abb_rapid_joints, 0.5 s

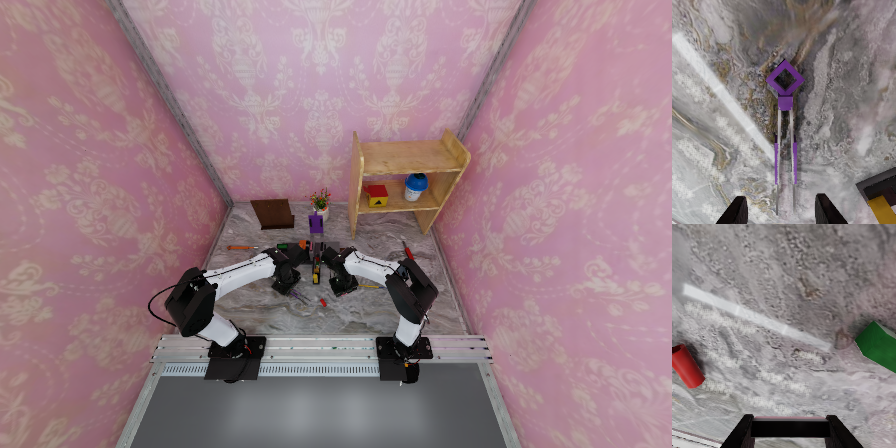R joints 46 100 65 -57 -5 23, 192 -84 52, -12 3 -99, 39 -92 -7, 43. L joints -40 92 59 -57 -1 -101, 204 132 66, 0 -1 -100, 86 -50 1, 43. Camera -111 -54 898, 62 0 -79, 0 -100 0
T_ROB_R: MoveAbsJ [46.0,100.3,65.2,-56.9,-5.4,22.8], vmax, fine, tool0;
T_ROB_R: g_MoveTo 43.1;
T_ROB_L: MoveAbsJ [-40.4,91.5,58.9,-56.7,-0.6,-100.6], vmax, fine, tool0;
T_ROB_L: g_MoveTo 42.8;

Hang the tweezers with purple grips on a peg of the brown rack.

T_ROB_R: MoveAbsJ [44.6,117.0,80.7,-72.3,-10.7,28.1], vmax, fine, tool0;
T_ROB_R: g_MoveTo 38.4;
T_ROB_L: MoveAbsJ [-40.3,95.8,54.7,-47.5,-0.5,-100.0], vmax, fine, tool0;
T_ROB_L: g_MoveTo 36.4;
